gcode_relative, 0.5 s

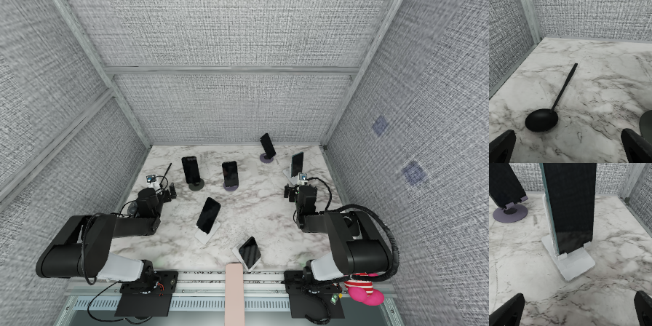R 379 -320 79, 90 -17 -41, -14 -98 11, 98. L 372 350 90, 90 24 -35, 24 -97 -6, 98. Camera -54 -54 791, 63 0 -77, 0 -100 0

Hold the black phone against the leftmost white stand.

T1 G91 G1 X-1.6 Y49.6 Z26.4 A2.7 B1.4 C1.1 S98.4
